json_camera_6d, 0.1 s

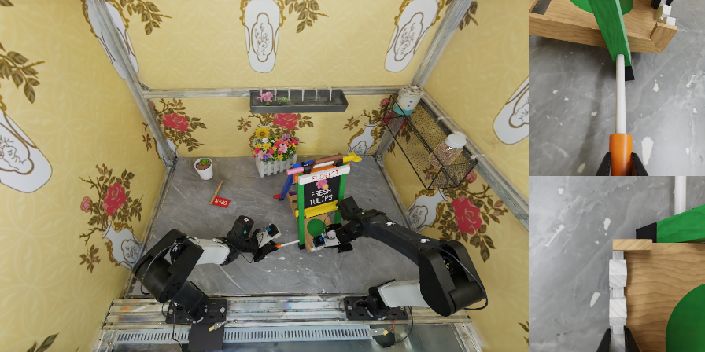R 239 269 852, -42 57 71, -25 -82 51, 10. L 39 278 860, 81 23 53, 27 67 -70, 16. Camera 889, -1 -65 -76
{"right": {"position": [0.239, 0.269, 0.852], "rotation": [-0.871, -0.033, -0.489, -0.254, -0.822, 0.509], "gripper": 0.010}, "left": {"position": [0.039, 0.278, 0.860], "rotation": [0.518, -0.709, -0.479, 0.267, 0.666, -0.697], "gripper": 0.016}}

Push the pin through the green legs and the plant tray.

{"right": {"position": [0.239, 0.269, 0.852], "rotation": [-0.871, -0.033, -0.490, -0.254, -0.823, 0.508], "gripper": 0.008}, "left": {"position": [0.040, 0.279, 0.866], "rotation": [0.527, -0.710, -0.467, 0.285, 0.665, -0.690], "gripper": 0.014}}
